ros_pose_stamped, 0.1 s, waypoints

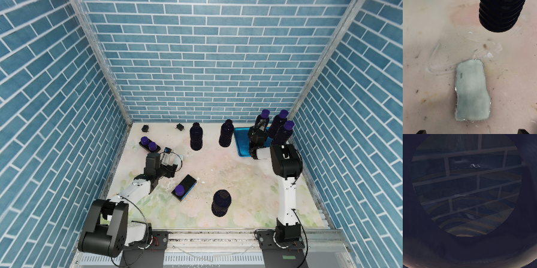R 610 -333 84, 90 -42 -15, -42 -91 2, 74. L 342 222 89, 71 -30 -63, -38 -92 1, 72. Camera -115 70 882, 65 -2 -76, -1 -100 2
right_pose: {position: {x: 0.6105, y: -0.3332, z: 0.0839}, orientation: {x: 0.742, y: -0.156, z: 0.635, w: 0.148}}
right_gripper: {position: 0.0736}
left_pose: {position: {x: 0.3421, y: 0.2221, z: 0.0890}, orientation: {x: 0.886, y: -0.176, z: 0.420, w: 0.088}}
left_gripper: {position: 0.0721}

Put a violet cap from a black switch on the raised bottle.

right_pose: {position: {x: 0.6109, y: -0.3391, z: 0.0808}, orientation: {x: 0.736, y: -0.168, z: 0.638, w: 0.154}}
right_gripper: {position: 0.0340}
left_pose: {position: {x: 0.3441, y: 0.2223, z: 0.0896}, orientation: {x: 0.885, y: -0.174, z: 0.423, w: 0.088}}
left_gripper: {position: 0.0723}
